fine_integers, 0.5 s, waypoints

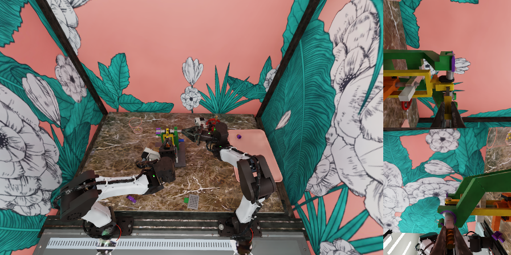R 376 -30 261, 19 98 5, -2 5 -100, 10. L 319 47 262, 99 13 0, 0 0 100, 9. Camera -122 -60 910, 63 -1 -78, 1 -100 2
37597,-2979,26066,-15144,1735,-1299,992,31921,4722,26177,11487,12996,13052,925

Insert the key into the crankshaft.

37591,-2990,26089,-15142,1723,-1311,0,33258,4837,26172,11497,12816,12861,0
